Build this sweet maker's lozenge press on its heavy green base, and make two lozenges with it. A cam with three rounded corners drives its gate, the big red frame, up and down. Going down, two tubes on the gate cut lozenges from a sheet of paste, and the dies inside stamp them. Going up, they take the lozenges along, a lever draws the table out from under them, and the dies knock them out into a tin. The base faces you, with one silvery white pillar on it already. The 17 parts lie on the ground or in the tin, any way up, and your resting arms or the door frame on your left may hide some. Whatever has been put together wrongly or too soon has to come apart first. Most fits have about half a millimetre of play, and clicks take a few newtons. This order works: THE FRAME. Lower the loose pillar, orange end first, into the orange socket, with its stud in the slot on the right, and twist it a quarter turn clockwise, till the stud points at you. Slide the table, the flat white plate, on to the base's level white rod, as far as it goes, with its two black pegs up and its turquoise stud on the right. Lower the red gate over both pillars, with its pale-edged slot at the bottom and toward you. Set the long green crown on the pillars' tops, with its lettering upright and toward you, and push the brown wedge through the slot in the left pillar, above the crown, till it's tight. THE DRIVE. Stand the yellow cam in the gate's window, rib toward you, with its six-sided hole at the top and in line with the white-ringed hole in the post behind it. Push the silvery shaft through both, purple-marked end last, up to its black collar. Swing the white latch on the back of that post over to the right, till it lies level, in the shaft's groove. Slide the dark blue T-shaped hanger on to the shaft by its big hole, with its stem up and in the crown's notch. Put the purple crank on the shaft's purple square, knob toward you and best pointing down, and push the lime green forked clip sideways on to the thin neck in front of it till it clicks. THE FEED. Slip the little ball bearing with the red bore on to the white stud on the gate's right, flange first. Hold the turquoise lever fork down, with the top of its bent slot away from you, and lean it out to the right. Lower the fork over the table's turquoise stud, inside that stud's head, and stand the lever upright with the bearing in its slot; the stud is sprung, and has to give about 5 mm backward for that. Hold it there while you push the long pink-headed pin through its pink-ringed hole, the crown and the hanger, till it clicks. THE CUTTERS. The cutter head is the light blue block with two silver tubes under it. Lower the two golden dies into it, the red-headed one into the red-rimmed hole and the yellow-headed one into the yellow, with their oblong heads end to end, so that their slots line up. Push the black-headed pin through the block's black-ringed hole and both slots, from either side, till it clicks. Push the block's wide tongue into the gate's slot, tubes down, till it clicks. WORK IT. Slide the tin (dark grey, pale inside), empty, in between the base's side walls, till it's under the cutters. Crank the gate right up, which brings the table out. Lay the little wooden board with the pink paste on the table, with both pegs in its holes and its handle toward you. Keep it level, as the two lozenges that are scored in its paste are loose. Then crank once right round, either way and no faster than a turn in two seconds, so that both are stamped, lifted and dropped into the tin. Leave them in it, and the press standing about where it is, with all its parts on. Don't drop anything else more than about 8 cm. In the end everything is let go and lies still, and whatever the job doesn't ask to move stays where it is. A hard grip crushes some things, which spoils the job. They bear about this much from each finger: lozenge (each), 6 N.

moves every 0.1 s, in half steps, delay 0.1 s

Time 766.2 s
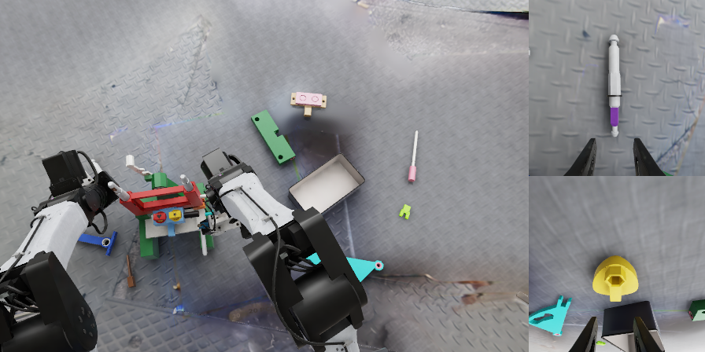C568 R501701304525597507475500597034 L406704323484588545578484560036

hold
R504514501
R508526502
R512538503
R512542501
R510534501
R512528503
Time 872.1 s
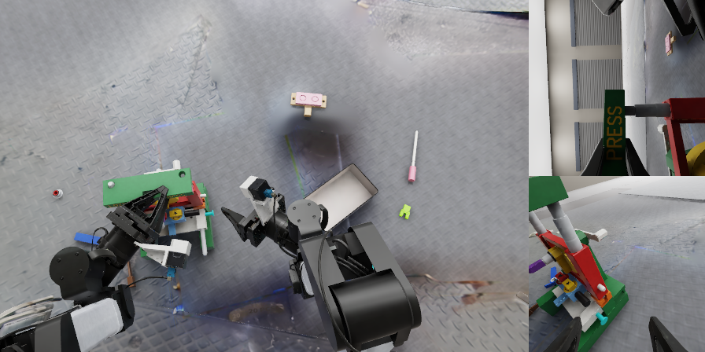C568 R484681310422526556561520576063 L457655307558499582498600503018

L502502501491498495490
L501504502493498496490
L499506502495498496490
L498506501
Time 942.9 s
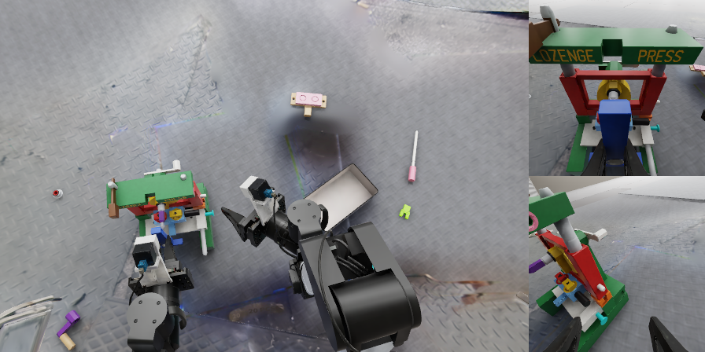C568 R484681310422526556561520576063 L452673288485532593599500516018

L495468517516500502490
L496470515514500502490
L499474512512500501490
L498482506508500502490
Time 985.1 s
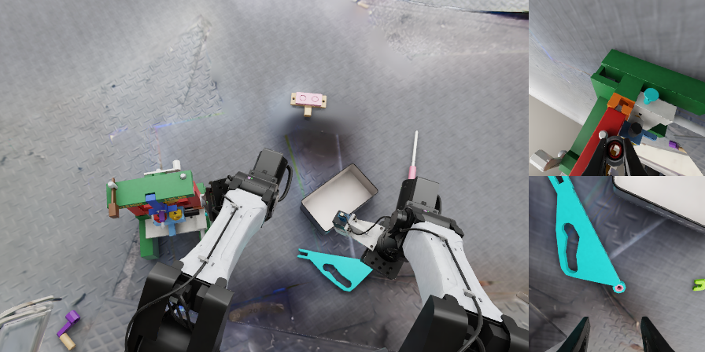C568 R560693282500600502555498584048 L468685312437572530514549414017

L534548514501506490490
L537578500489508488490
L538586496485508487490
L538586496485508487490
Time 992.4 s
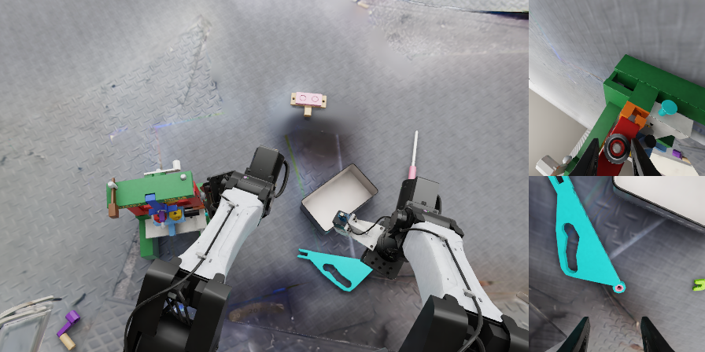C568 R560693282500600502555498584048 L468689315438572532516552416031

L504504499
L504506499
L504504499
L504504499
L504504499
L504504499
L504504499
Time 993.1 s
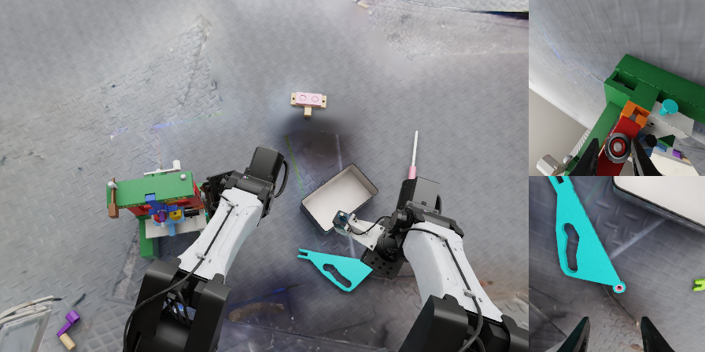C568 R560693282500600502555498584048 L468689315438572532516552416032

hold
hold
hold
hold
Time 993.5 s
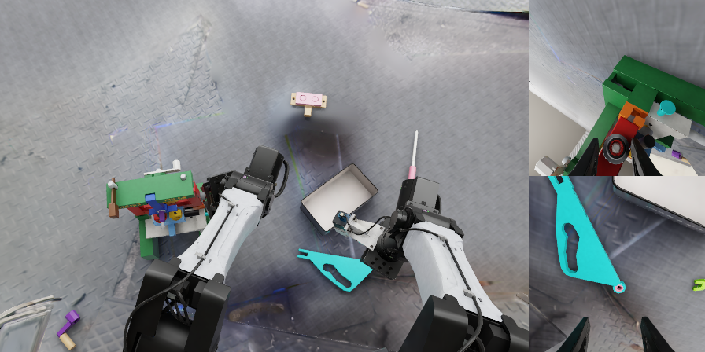C568 R560693282500600502555498584048 L468689315439573532516551416032

L514486494
L527470485
L538458477
L545448473
L537450457505486489500
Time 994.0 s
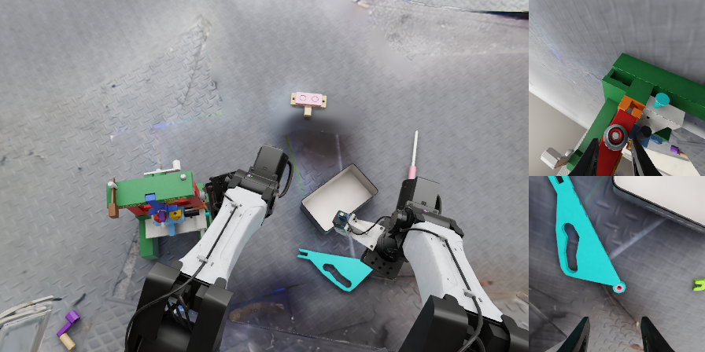C568 R560693282500600502555498584048 L471686313439573531516550415032

L524458438506472479500
L510468428508462473500
L505476423507458469500
L504490422505456468500
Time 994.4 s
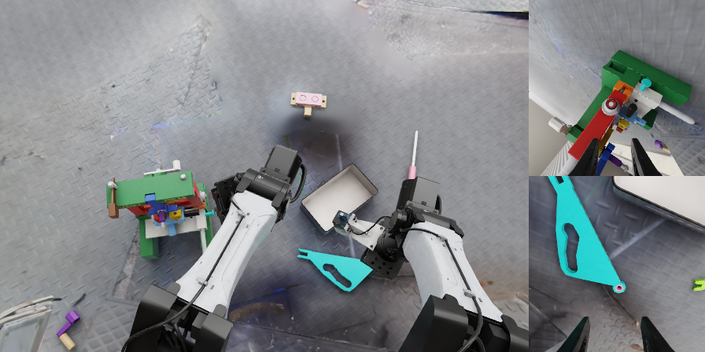C568 R560693282500600502555498584048 L475677307444577529529552419032

L504496426505454468500
L505498431505454466500
L504498435505454466500
L501496438505454466500
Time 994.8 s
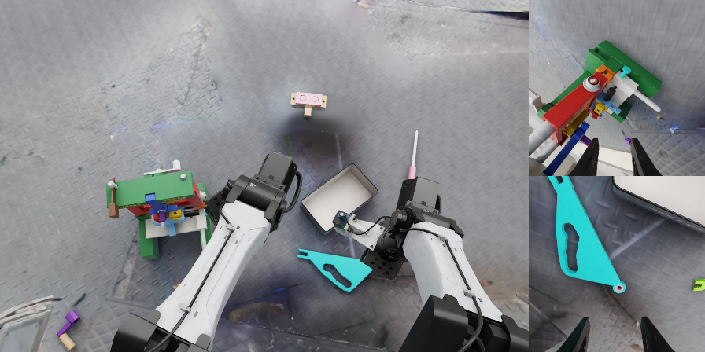C568 R560693282500600502555498584048 L476674298452585522552548429032

L499496444505452466500
L500500448505452466500
L500502448505452466500
R472508504500490500500 L501504452505456468500
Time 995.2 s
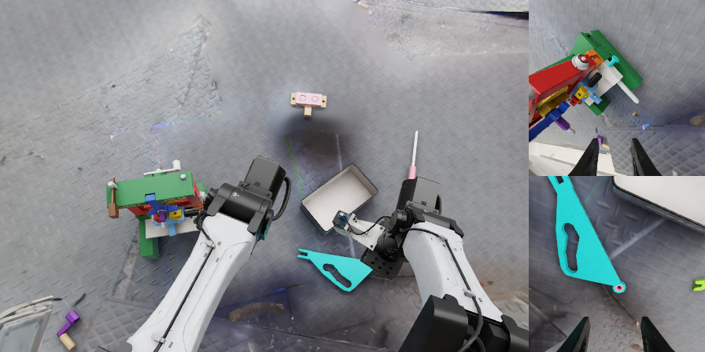C568 R560693282500600502555498584048 L476671291463591517573540444032

R443516509500480500500 L504502457504458470500
R433520510500478500500 L505504468503464474500
R423526507500476500500 L506506473503466474500
R425528508500476500500 L504508472503466474500
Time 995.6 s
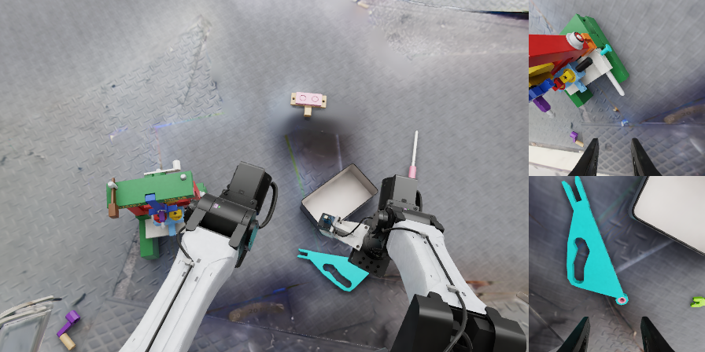C568 R553694283500600502546498589048 L476670286474595514587530460032

R432528506500478500500 L503508476505468476500
R430534505498478499500 L504504478507468477500
R429542502498478501500 L505504481507466475500
R434542500496480501500 L505506481505468476500
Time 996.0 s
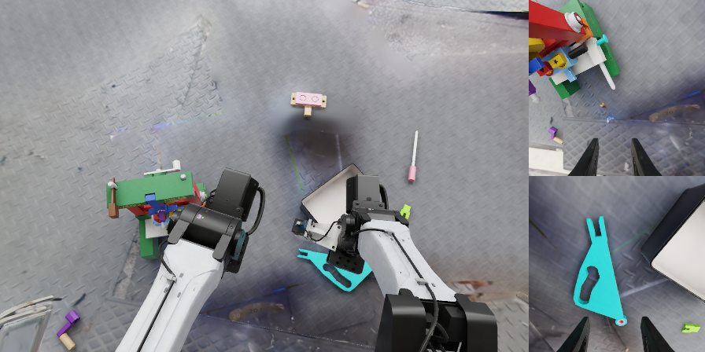C568 R541697285500600503532497595048 L476669281482598513594521473032

R438540499498482499500 L504506485505470476500
R445536503498486499500 L506508487504472478500
R449534502498488499500 L506510487504476480500
R458532501498490499500 L507508490502478484500
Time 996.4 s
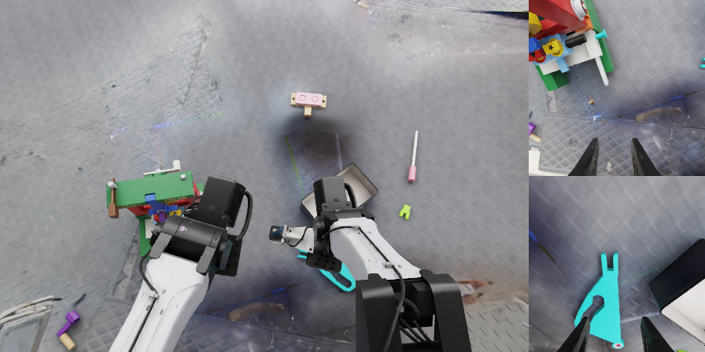C568 R531702286499600502521498598048 L476668279491599514598511486032

R468526503500494500500 L506508493502482486500
R480518503 L505508491504474480500
R490514499 L502508484505466474500
R494512498 L503506482507460469500
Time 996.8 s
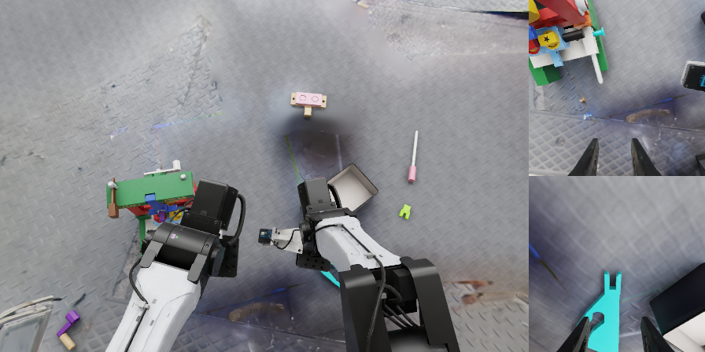C568 R527704287499600503517497599048 L477668278497599515600503496032

R495512495 L506502485510458465500
R495512495 L510502493510456463500
R495512495 L512506493509456463500
R498510493 L511506497509456463500
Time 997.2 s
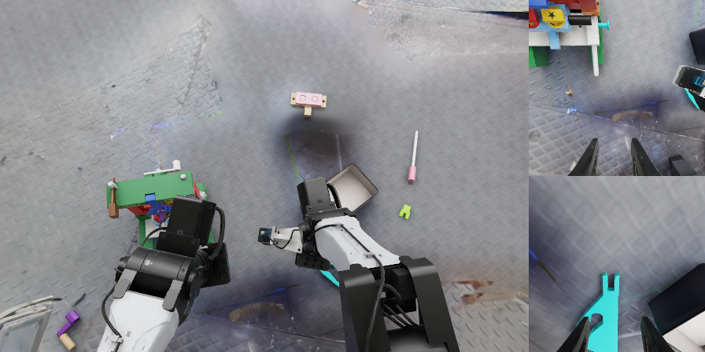C568 R526704287499600503517497598048 L476666274508598520598488516032

R499506496 L511506499509456463500
R501502498 L512506503509456463500
R501502496 L511504505509456461500
R501502496 L512506510509456461500
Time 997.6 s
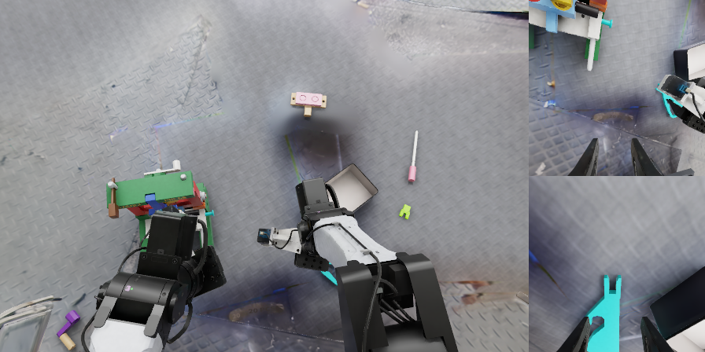C568 R526705287499600503517498598048 L476666272519594527589472535032

L510506509511456462500
L511504512508468471500
L511504513505480481500
L508504515503490488500
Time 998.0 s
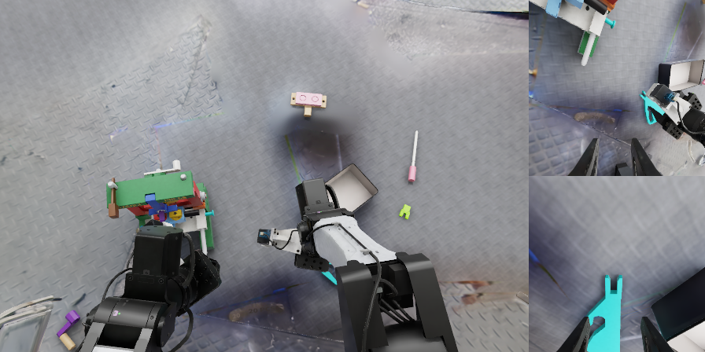C568 R526705286499600502517498598048 L477666272527590535577458549032

L505508510502494494500
L504510507
L503510505
L503512503
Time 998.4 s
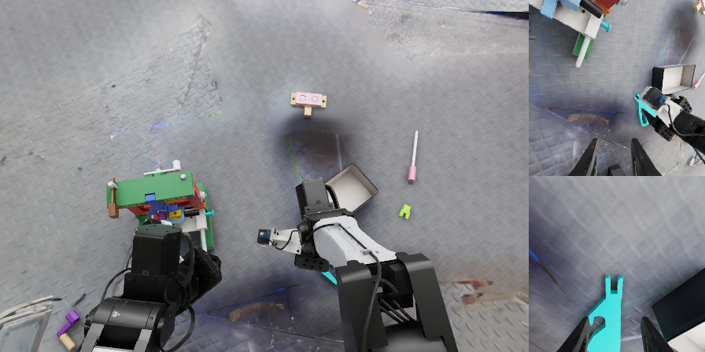C568 R526705286499600502517498598048 L477666273529588537574455550032

L502512501
L502508501
L500506500
L501504498
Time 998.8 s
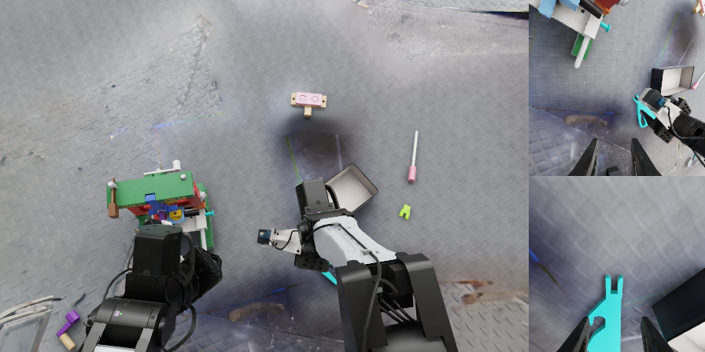C568 R526705286499600502517498598048 L477667274529588538573454551032

hold
hold
R498514499
R498526499
R496538501501498498500
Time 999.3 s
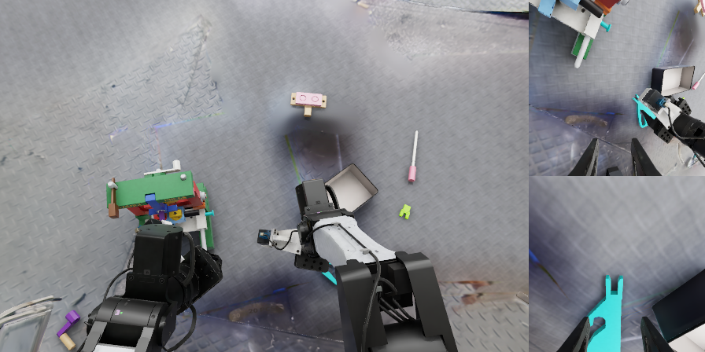C568 R526706286499600502517498598048 L477667274529588537573454551032

R495536505
R495524509
R499518512506500500500
R501516513506500500500
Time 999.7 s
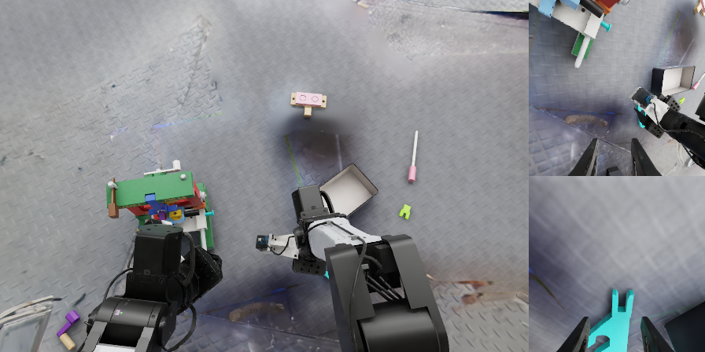C568 R525712285500600500516500599048 L477667274529588537573454551032

R501518511
R502518509
R502516509
R502516509
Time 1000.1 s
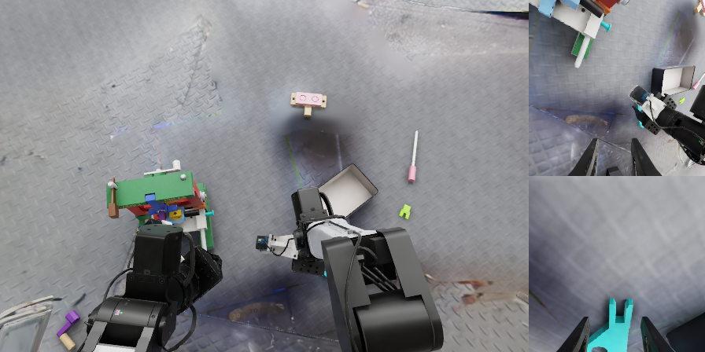C568 R525715285500600501516499599048 L477667274529588537573454551032

R502512507
R502508507
R502502507
R502500507
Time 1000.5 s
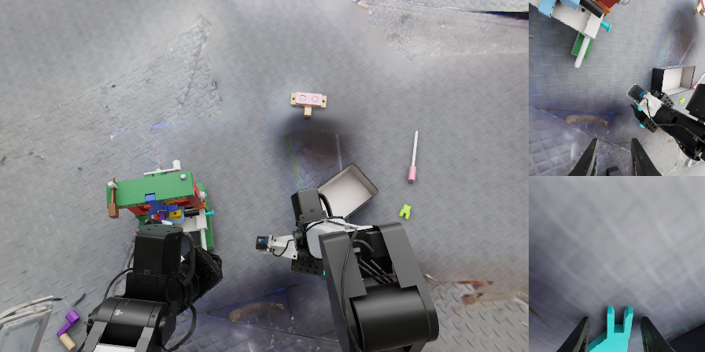C568 R525717285500600502516498599048 L477667274529588537573454551032

R503500505
R503500505
R501500504
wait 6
R501500502500500500460
R501500502500500500460
